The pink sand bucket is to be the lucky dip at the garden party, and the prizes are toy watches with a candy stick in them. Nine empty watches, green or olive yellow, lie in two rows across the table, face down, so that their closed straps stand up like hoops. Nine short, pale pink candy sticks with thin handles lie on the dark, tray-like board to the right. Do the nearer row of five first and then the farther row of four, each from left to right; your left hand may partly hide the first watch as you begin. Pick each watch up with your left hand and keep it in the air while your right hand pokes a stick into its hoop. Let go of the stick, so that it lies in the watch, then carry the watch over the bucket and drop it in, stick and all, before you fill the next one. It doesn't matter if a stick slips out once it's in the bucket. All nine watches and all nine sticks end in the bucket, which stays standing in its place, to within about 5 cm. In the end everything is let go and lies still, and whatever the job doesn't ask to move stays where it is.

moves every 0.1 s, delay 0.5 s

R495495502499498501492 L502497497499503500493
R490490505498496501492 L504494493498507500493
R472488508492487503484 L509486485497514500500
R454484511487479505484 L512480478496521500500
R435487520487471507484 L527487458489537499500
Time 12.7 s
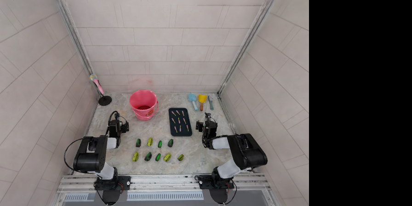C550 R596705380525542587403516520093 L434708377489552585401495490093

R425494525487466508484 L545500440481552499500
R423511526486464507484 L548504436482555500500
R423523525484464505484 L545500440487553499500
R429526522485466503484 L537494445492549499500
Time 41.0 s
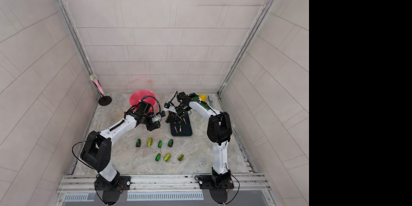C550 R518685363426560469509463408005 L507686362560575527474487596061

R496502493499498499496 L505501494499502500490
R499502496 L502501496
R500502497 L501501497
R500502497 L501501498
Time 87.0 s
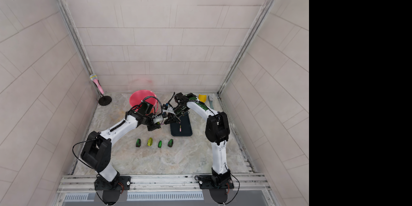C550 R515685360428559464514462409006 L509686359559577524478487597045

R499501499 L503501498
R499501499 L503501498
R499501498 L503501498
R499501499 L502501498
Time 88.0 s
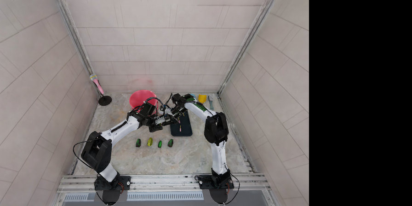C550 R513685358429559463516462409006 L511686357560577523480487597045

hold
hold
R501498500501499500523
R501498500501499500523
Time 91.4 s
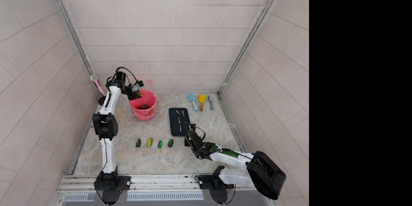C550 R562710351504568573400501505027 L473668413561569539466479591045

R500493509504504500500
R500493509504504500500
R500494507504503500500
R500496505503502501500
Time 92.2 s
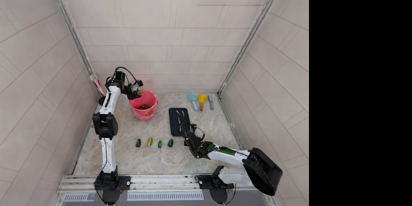C550 R562709352510567574401502511027 L472667414562568539467477592045

hold
hold
hold
R494500506501499500500 L500500500500499500540
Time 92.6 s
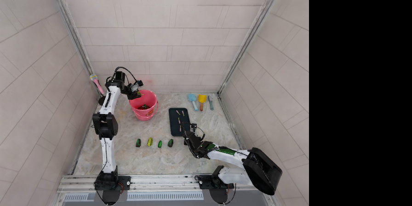C550 R562709353510566575401501512027 L472668414562568539467478592045

R488500513501499501500 L500499500500499500540
R476501524 L500500498499500501529
R468500533502498502500 L500501496499500501505
R466503536502498502500 L500498488496502501500
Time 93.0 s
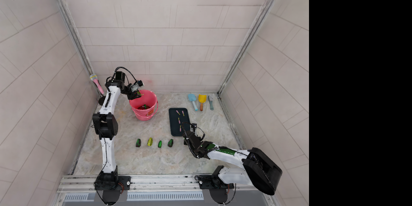C550 R562709353510565575401501512027 L472668414562568539467478592052

R468506534502498502500 L500495480494504501500
R478512522502498502500 L499485467494507501500
R488517512 L498480458495510500500
R497519502499498499500 L494484442495513500500
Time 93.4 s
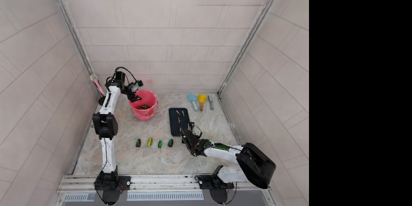C550 R557710359510566575401501512027 L472668413562568538467478592088

R502519497497498498500 L490481429497515500500
R504516495497498497500 L489481419498517501500
R504512495497498498500 L490482418499517501500
R504510495497498498500 L491497423499517501500
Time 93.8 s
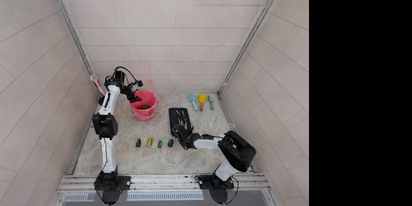C550 R548713367508564576401499512027 L472667408563571531472484594088

R504509495497498498500 L491511427499516501500
R504509494497498498500 L491528435499514502500
R504509494497498498500 L492538443501512502500
R503508495497498498500 L493545449502511502500
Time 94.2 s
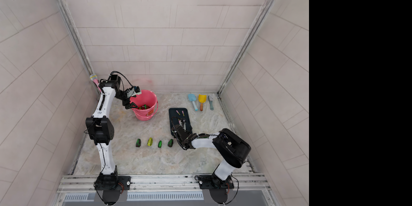C550 R548716368508564576401499512027 L468663384566573518487488598088

R500505497 L492549453503511502500
R499503498 L491551456503510503500
L491553458502509503500
L495552465502507504500
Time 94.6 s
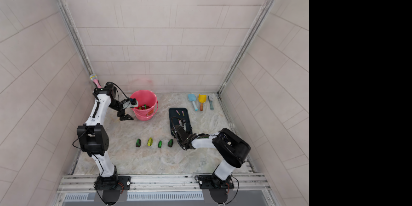C550 R549717367508565576401500511027 L465674363566575505499494600088

L500550471502505503500
L507543482503502503500
L513537489503501502500
L516530495503500502500
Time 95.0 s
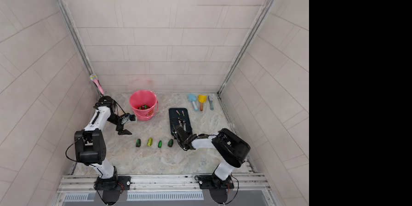C550 R548718367508565575400501510027 L463692347566575497507498600088

L516527497
L515525499500499501500
L514524500
L511520499496499501500
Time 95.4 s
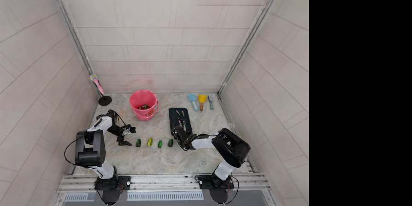C550 R548718367508566575400501509027 L466706340565575494511498599088

L508517495495500501500
L505510493495499501500
L502506492496499501500
L501504492496499501500
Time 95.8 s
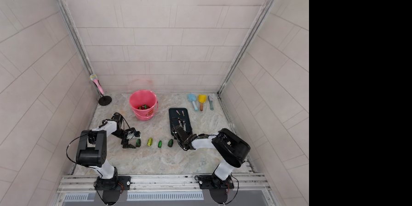C550 R548718367508566575400501509027 L470712341565576495512496599088

L500503491496499501500
L500503490496499501500
L500503490496500501500
L500503491496500501500
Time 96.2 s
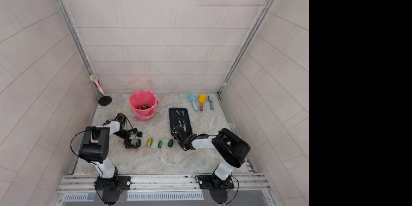C550 R548718367508566575400501509027 L472715342565576494512497599088

L499502494
L499501495
L499501496
L499501497
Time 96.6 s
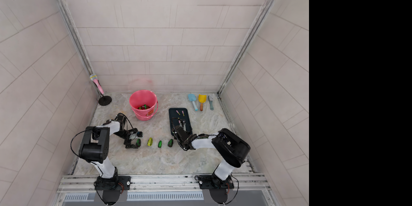C550 R548718367508566575400501509027 L472716341565576493512498599088

L499501498
hold
hold
hold
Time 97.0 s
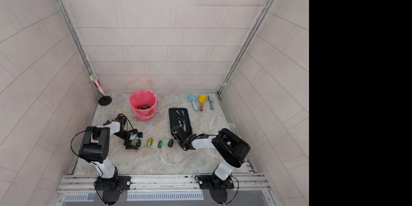C550 R548718367508566575400501509027 L472716340565576492512500599088

hold
R501500500500500500492 L500500501501500500492
R501500500500500500492 L500499501501500500492
R501500500500500500485 L500499501501500500484
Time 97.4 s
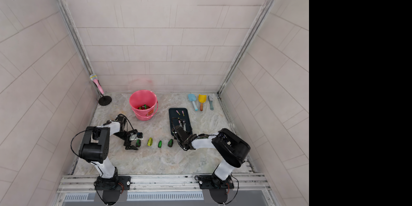C550 R548718367508566575400501509027 L472716339564576491512501599088

R500500500500500500487 L500499501501500500484
R500500500500500500491 L500499501501500500484
R500500500500500500493 L500499501501500500484
R499492501502500501495 L500491501501500500484
R498485502503500503495 L501483501500500500484
R495469505506499506492 L501465500500500500492
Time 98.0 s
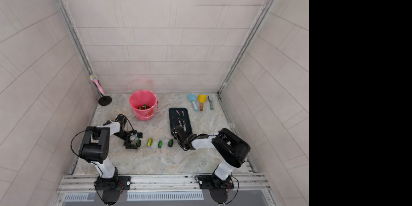C550 R548718367508566575400501509009 L472716339564576491512501599065

R492452508510497510492 L501448502500500500492
R473447506508478514492 L515439519500488499492
R457452501504459516492 L529439531498477499490
R455465495501451513492 L548451542501472497490
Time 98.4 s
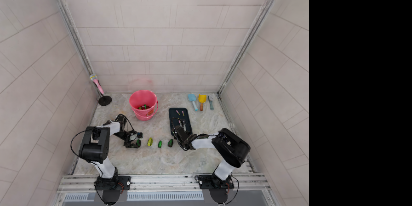C550 R549718366508566575400501510009 L472716339564576491512502599061

R456472492500449512492 L557460553506469496490
R460475488499450511492 L556469555509471496490
R463473487499451512492 L553470555512473496490
R465470486499452512492 L545472550512479496490
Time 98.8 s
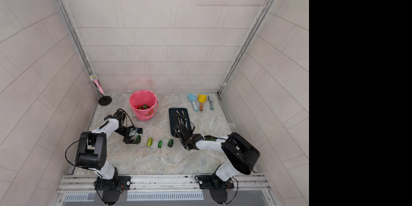C550 R546707367493563577400492497009 L476700343564576497506499600060

R465464488500452512492 L539476544511483497490
R467463488499452512492 L529482534508489498490
R471470485497452510492 L522485525507493498490
R475475481495453509492 L513486520506496497490
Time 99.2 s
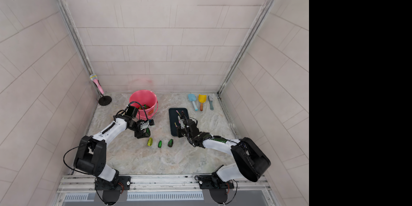C550 R540706364458568561411482459009 L494692351563576512485496599060

R477476477494453509492 L509488517506497497490
R479473478493455509492 L507488516506498497490
R481471479493456508492 L507488516506498497490
R483471482493460508492 L507488515506498497490
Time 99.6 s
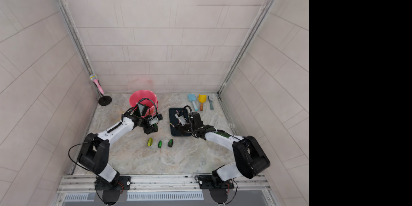C550 R534699364433566535435472429009 L504689358561576522475492597060

R486472484494464507493 L507488515506499497490
R488476487495471506493 L506489513506499498490
R488479491496476506493 L504493509504500498490
R489482495497484506493 L502497504
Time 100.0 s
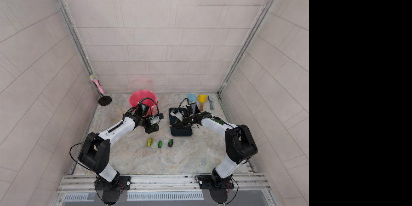C550 R528694363424565500469465412009 L504689359561576523474492596060

R488485500499490506493
R490487497499494506493
R490487497499496506493
R491488496499497506493
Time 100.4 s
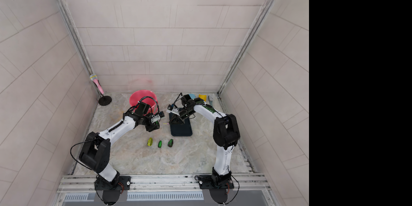C550 R525689365427564476497463407009 L506686362562573528473487595060

R491489497499498506493
R491489497499498506493
R491489498499498506493
R492491498499499505493
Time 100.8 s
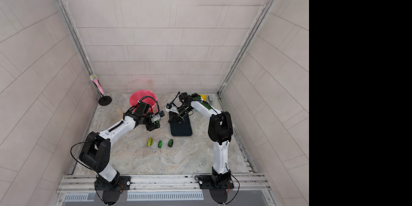C550 R524688366429564471504462407009 L506686363562573528472487595060

R495494499499499504493
R497497499
hold
hold
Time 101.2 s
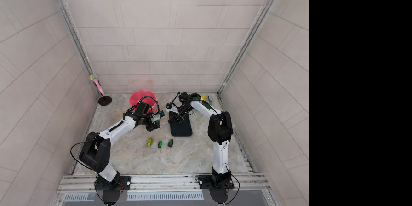C550 R523687365428562470506462408009 L506686363562573528472487595060

hold
hold
R498501499 L502500497
R496502497501499500493 L504500496500501500490
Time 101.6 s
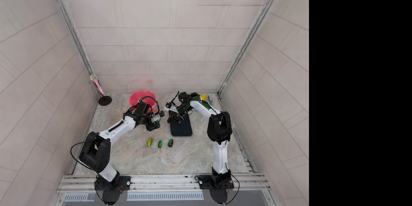C550 R521686365426560469508461408009 L506686363562573528472487595060

R492502493501497499493 L508500493500503500490
R489502490500496499493 L510500491500503500490
R488502489500496499493 L512500489500504500490
R488502489500496499493 L511500489500504500490
R489502490500496499493 L510500490500504500490
R490502490500497499493 L509501491500503500490
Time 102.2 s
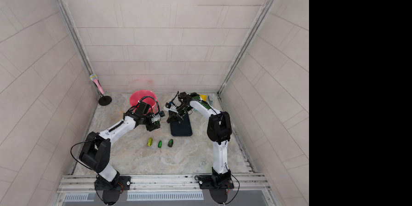C550 R520686363427559467510462408009 L507686361563573527474487596060

R493502493500498499493 L507501493
R495502495500498499493 L505501495500502500490
R498502498 L502501498
hold
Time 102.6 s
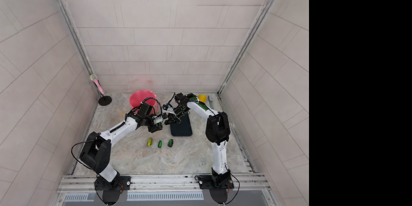C550 R516685360428559464514462409009 L511686358564573524478487597060

hold
hold
hold
hold
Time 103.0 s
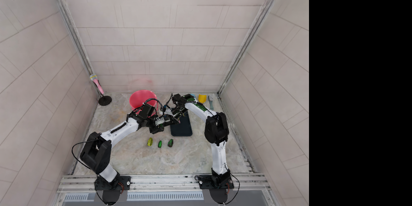C550 R513686357429559461517461409009 L513686357565573523481487597060

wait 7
R501501501501501500514
R501501501501501500512
R502500500501500500509
R503501499 L500498499
R510500499501499500500 L500499498
R517500499500498500500 L499499497499501500490
R529502510502502500500 L491499493498502502490
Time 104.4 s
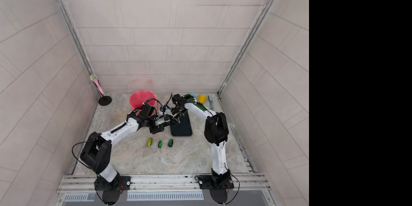C550 R513686357429559461517461409019 L513687357564573522481487597060

R538504521504507500500 L483498489496502503490
R538507534508521501500 L472487491495503504490
R533507540511531503500 L463475496495502504490
R527500536515537503500 L462455510498502502490
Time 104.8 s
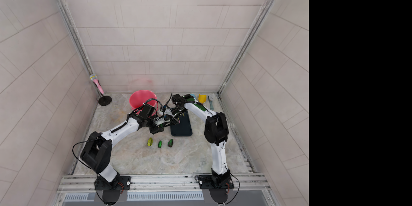C550 R514686357430559461518462409019 L513687356565573522481488597060

R522489539519539503500 L466440519501504500490
R523487539519540502500 L467440529503505499490
R526491540518542501500 L466452536503506499490
R529496539516543500500 L460479543500505500490
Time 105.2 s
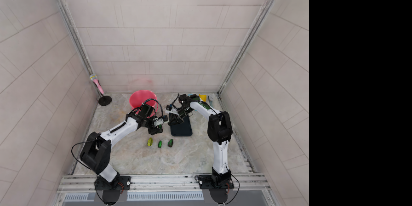C550 R527693364426561473501460408019 L508686355563576517483492598060

R532497538516544499500 L457495547500505500490
R534495538517544498500 L458504545500504500490
R535493538517544497500 L462504542501503500490
R537492537517544496500 L470504534
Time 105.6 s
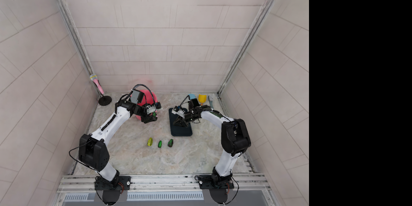C550 R534695367424565507467470411019 L498662369567570525483482597060

R537492534516544495500 L475504529500502499490
R535493529515542495500 L481506518499501499490
R535493527515541494500 L485507511
R532492524514537495500 L491504503
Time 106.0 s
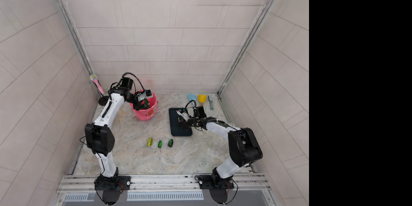C550 R545702372439569539432479430019 L485661389567569528483478596060

R528493522512533495500 L495502500
R522495519510527496500 L496503495497500500490
R518499515508522497500 L495503495497500500490
R512496513507515498500 L495503496497500500490
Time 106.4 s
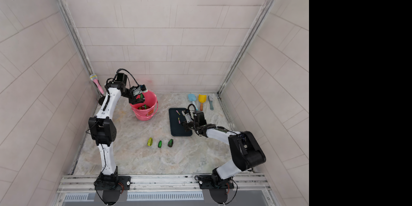C550 R554708377466571562409491460019 L478662399568567530483475595060

R506492512507510500500 L495503496497500500490
R503488512507506501500 L496503496497499500490
R501486512508504501500 L497502497
R500484512508503501500 L499502498
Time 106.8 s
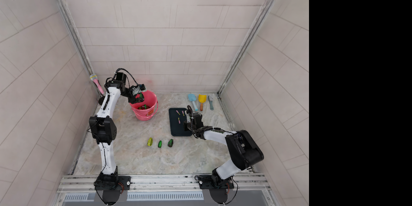C550 R560711380488570570401499483019 L478662400568567530483475595060

R500484512508503502500 L500502498
R499484512508503502500
R499484512508503502500
R499486510507502502500
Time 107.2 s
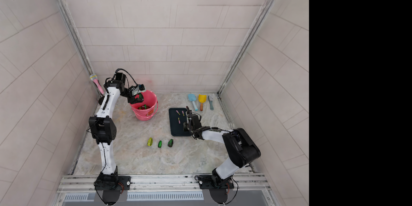C550 R561713380493571570401501489019 L477662399568568529483476596060

R499488508505501501500
R499492505503500501500
R500494503 L500498500
R500497501 L500497501
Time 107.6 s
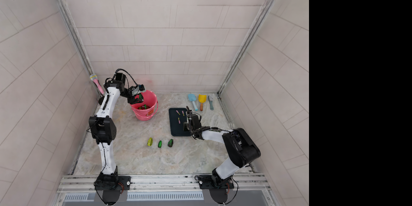C550 R562712381494569572400501491019 L477663399568568528483477596060

L500497501
L500497501
L500497501
L500497501
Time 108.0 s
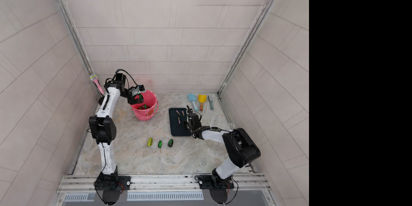C550 R561709383494566575400500492019 L477663399568568528483478596060

L500497501
R494500501501502500508 L500497500501500500527
R488501503501504500508 L500497500501500500527
R473505506502503501505 L500497499500501500518
R463512508 L500498498
R470525506499501500500 L501498487497503501500
R482531504499500499500 L503500477494505501500
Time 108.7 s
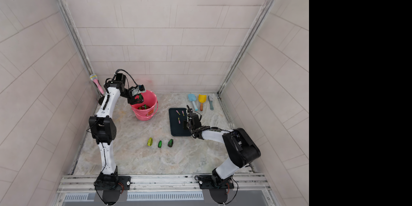C550 R561709383494566575400500492023 L477663399568568528483478596068

R497530501498501499500 L506498459492510502500
R502528499497502498500 L509495445492514502500
R503521497498502498500 L511495431493518503500
R503517496498502498500 L512499423494521503500
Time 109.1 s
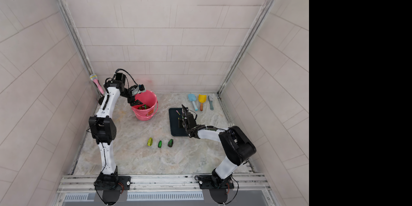C550 R549709385492564577400499491027 L477663399568568528483478596086

R503514496 L512516426495521503500
R503515495497501498500 L511531433497520503500
R503515495497501498500 L509549444497517503500
R503515494497501498500 L508559456500515503500
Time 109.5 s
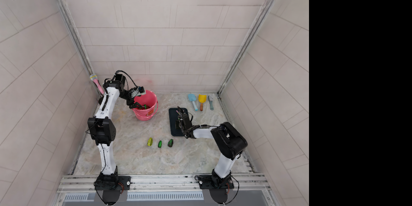C550 R548714386493564576400500491027 L478662384568572516493485599086

R503514494497501498500 L506564462501513503500
R502510495 L505566464501512503500
R501506496 L507563468502510503500
R501503498 L509561472502508503500
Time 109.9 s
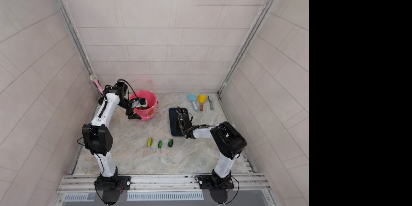C550 R548714387493564577400500491027 L480669364567574500509491599086

R501502499 L514553480502506503500
L517546488502503502500
L517538494
L516537494499500502500
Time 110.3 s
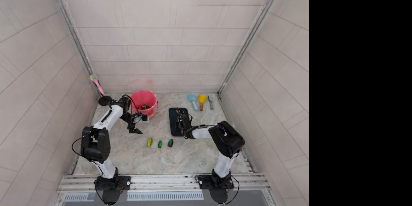C550 R549718386495566575400501492027 L482690350566575489519497598086

L514536496497500503500
L514536497496500503500
L509531496495501504500
L506526494495501504500
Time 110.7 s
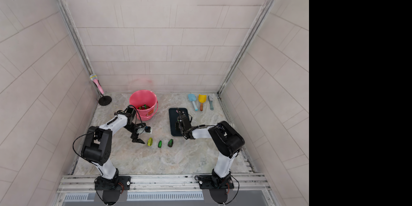C550 R549718385495566575400501492027 L488704343565575487525495597086

L502520494495501504500
L499515494496501504500
L498512494496500504500
L497511494497500504500
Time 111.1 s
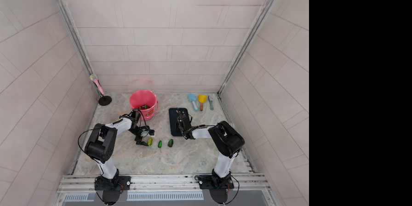C550 R549718385495566575400501492027 L493711343565575486526496597086

L497511493497501504500
L497511493496501504500
L497510493496501503500
L498507495497501502500
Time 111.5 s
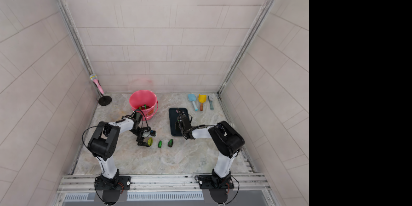C550 R549718385495566575400501492027 L494713343565575485526498597086

L498503496
L499501496
L499501497
L499500497
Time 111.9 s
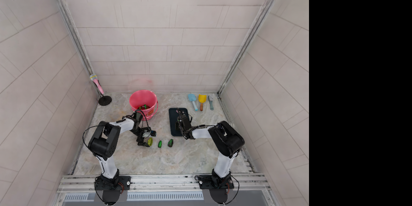C550 R549718385495566575400501492027 L494716343563576483526500597086

L499500498
hold
hold
hold
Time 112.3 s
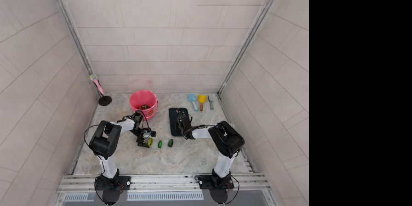C550 R549718385495566575400501492027 L493716342562576483526501597086

hold
R500500499500499500492 L500500500500500500492
R500500499500499500492 L501500500500500500492
R500500499500499500485 L501500500500500500484
